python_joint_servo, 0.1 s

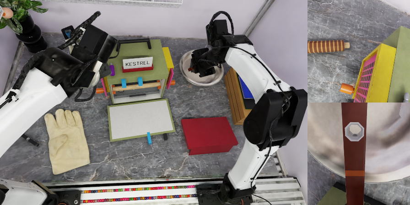R joints 7 116 102 -54 -9 80, 469 -220 129, 33 19 -92, -88 -28 -38, 12. L joints -34 91 91 -56 -30 -52, 373 155 252, 66 15 -73, 39 -90 17, 38. Camera 12 22 734, 44 -10 -89, -5 -99 9
right.servo_j([0.125, 2.020, 1.778, -0.948, -0.154, 1.397])
right.gripper.move(0.012)
left.servo_j([-0.601, 1.594, 1.585, -0.978, -0.529, -0.911])
left.gripper.move(0.038)

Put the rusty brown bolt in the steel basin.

right.servo_j([0.093, 2.150, 1.901, -1.039, -0.173, 1.378])
right.gripper.move(0.000)
